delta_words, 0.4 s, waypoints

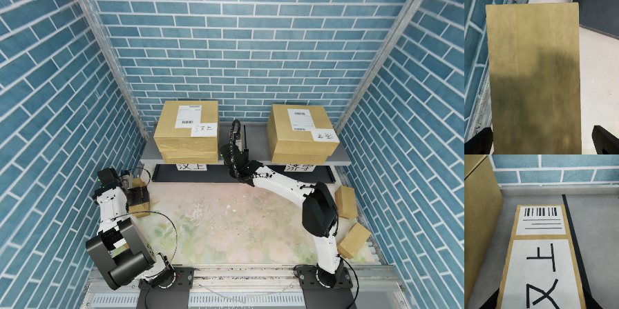R 28 658 572, 0 42 91, 100 0 0, 60. L -405 761 374, -12 92 38, 95 -1 32, 91. Camera 881, 1 77 64, 100 -2 0

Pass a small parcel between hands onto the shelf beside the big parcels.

R right 2 down 5 near 3 tipnear 1 open 17 L left 7 down 2 away 7 tipaway 1 ccw 1 tipleft 1 open 1
